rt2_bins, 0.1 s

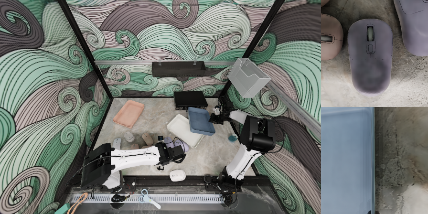R 422 -354 50, 36 26 -90, -17 -93 -34, 2. L 137 46 87, 32 1 -95, 12 -99 3, 73. Camera -60 56 796, 65 0 -76, 0 -100 0

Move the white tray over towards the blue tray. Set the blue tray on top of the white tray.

0 129 128 128 128 127 127 255 128 128 128 128 128 128 62
